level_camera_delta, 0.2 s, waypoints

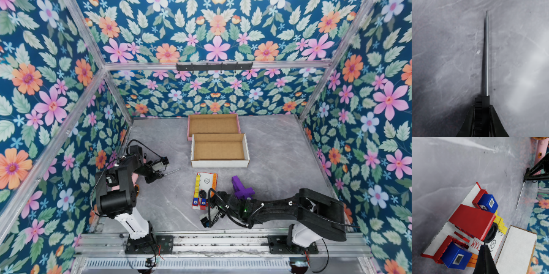R 2 860 281, -63 64 44, -46 -76 46, 0. L -262 890 427, 40 90 19, 45 -1 -89, 16. Camera 910, -1 79 61, 100 2 0

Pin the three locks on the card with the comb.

R517500499494520501500 L516492451502530498484
